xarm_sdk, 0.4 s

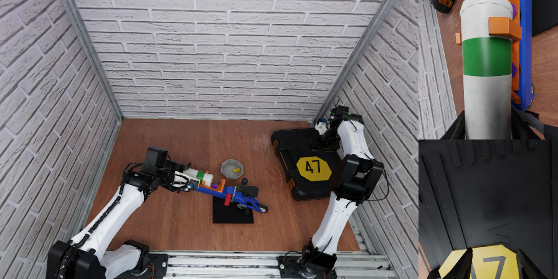R 456 -443 125, 20 -2 -98, -8 -100 0, 50. L 289 154 173, 50 -52 -70, -71 22 -67, 47. Camera -115 66 891, 63 -1 -78, 1 -100 2
right.set_servo_cartesian([456.2, -442.9, 125.3, 180.0, -11.9, -4.4])
right.set_gripper_position(449)
left.set_servo_cartesian([288.7, 154.0, 172.8, -136.1, -14.8, -121.0])
left.set_gripper_position(425)

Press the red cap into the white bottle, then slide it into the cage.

right.set_servo_cartesian([456.2, -442.9, 125.4, 179.9, -11.8, -4.4])
right.set_gripper_position(455)
left.set_servo_cartesian([290.1, 151.6, 174.2, -149.9, -18.3, -117.2])
left.set_gripper_position(24)
